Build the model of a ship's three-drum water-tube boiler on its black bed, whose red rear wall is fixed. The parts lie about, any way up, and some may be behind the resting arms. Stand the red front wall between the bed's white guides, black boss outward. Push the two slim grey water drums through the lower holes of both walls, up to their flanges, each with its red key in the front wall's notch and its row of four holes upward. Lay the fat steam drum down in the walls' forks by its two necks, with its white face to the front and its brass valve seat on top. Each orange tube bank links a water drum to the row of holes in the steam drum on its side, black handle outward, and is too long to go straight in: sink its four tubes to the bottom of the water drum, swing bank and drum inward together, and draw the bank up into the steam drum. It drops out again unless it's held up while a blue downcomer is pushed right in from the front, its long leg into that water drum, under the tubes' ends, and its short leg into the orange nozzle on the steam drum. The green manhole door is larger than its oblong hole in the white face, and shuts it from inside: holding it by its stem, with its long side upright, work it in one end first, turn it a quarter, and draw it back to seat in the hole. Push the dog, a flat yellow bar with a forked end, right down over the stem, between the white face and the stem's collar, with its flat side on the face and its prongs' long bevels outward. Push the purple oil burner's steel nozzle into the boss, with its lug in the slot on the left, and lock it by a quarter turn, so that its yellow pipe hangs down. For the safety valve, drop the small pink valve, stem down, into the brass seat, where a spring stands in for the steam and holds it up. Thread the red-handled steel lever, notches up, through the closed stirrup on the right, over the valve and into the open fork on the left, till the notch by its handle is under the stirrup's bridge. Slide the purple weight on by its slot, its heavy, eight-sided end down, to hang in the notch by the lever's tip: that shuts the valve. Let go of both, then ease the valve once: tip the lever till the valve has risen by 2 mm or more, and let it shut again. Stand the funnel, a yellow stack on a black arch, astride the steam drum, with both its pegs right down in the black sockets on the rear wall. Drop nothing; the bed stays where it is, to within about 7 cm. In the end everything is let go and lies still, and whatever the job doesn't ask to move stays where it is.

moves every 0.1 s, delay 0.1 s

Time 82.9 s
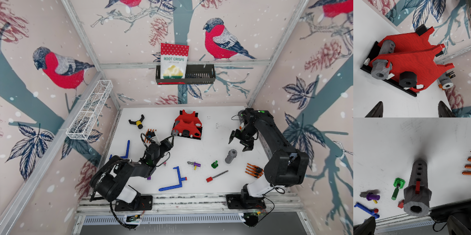C551 R582688344479597491584513447080 L486693367548521585560421486060

R500500496
R500500496
R500500496
R500500496
R499505494493500499500
R498509492488500499500
R497515490483500498500
R497516489482501497500
R497514490488502497500
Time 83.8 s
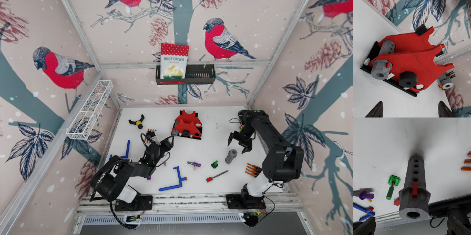C551 R581692342480596479585507447080 L486693367548521585560421486060

R497513490494502498500
R498513490497502499500
R498513493
R498506498
